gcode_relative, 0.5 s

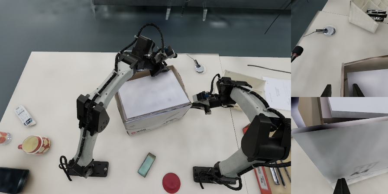R 307 -180 138, -9 86 -49, 99 12 1, 0. L 485 -55 206, 23 -78 -59, -96 -29 1, 28. Camera 58 26 835, 38 2 -92, 5 -100 0

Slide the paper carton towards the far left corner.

T1 G91 G1 X-0.5 Y2.5 Z0.0 A0.2 B-0.2 C-0.3 S0.0
T2 G91 G1 X1.0 Y-1.5 Z-1.1 A-0.2 B-0.2 C0.1 S18.1
